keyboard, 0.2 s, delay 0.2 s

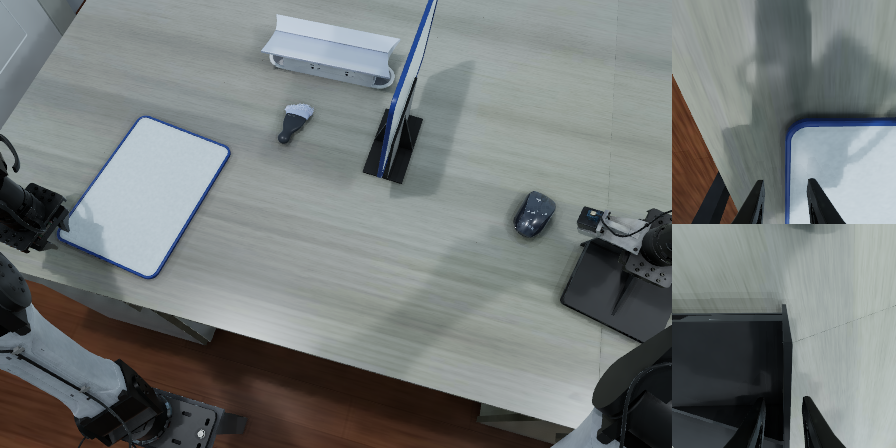R 483 732 264, 13 96 23, 47 -26 84, 28. L -483 761 306, -1 100 1, 40 0 92, 32. Camera 807, 0 92 40, 100 0 0

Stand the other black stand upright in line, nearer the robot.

R> r3 x28 L> x1
